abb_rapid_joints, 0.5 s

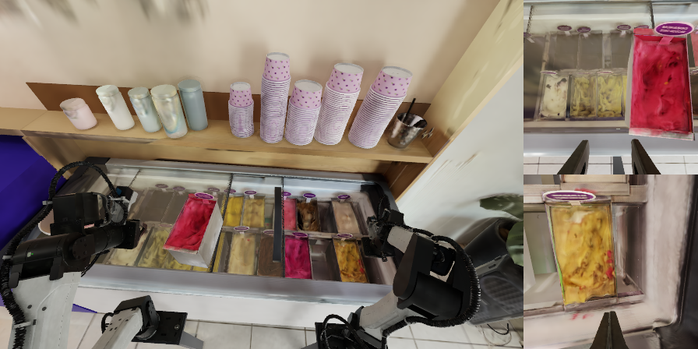R joints -25 96 48 -27 3 -24, 283 -452 42, 20 -16 -97, -5 -99 15, 0. L joints 16 46 66 -72 10 13, 193 333 298, 63 -1 -77, -2 -100 0, 36. Camera -75 -18 836, 68 2 -73, 6 -100 3
T_ROB_R: MoveAbsJ [-25.2,95.8,47.9,-27.4,3.2,-23.7], vmax, fine, tool0;
T_ROB_R: g_MoveTo 0.0;
T_ROB_L: MoveAbsJ [15.6,45.8,66.5,-72.5,10.4,13.4], vmax, fine, tool0;
T_ROB_L: g_MoveTo 35.8;

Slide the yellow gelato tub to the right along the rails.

T_ROB_R: MoveAbsJ [-26.1,90.1,52.5,-38.0,-1.7,-25.0], vmax, fine, tool0;
